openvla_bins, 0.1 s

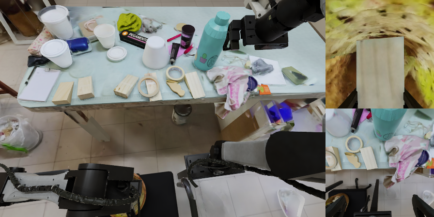R 221 -173 420, -10 3 100, 99 -6 10, 93. L -179 410 732, 3 58 81, -85 44 -28, 56. Camera 580, 6 -45 -89

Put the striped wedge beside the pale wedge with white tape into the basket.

128 128 128 128 128 128 212 128 128 128 128 128 128 207
